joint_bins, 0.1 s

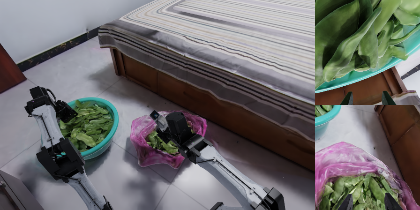R joints 37 77 67 -22 7 -21, 344 6 274, 75 41 -52, 63 -68 37, 41. L joints 37 119 123 -67 26 -109, 436 468 234, 59 -10 -80, 54 78 30, 37. Camera -88 12 890, 67 2 -75, 2 -100 0

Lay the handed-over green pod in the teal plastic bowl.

128 128 128 128 128 128 113 127 127 134 120 127 127 101
